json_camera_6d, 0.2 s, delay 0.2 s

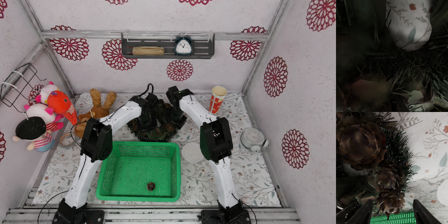R 21 69 957, -19 55 81, 82 54 -18, 62. L -96 109 985, 13 60 79, 98 -21 0, 0. Camera 873, 1 -65 -76
{"right": {"position": [0.021, 0.069, 0.957], "rotation": [0.542, -0.629, 0.557, 0.819, 0.545, -0.180], "gripper": 0.062}, "left": {"position": [-0.096, 0.109, 0.985], "rotation": [-0.161, -0.776, 0.610, 0.979, -0.206, -0.004], "gripper": 0.000}}

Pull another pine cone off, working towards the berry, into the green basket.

{"right": {"position": [0.020, 0.069, 0.957], "rotation": [0.545, -0.627, 0.556, 0.816, 0.549, -0.181], "gripper": 0.059}, "left": {"position": [-0.098, 0.129, 1.008], "rotation": [-0.157, -0.765, 0.625, 0.982, -0.187, 0.017], "gripper": 0.000}}
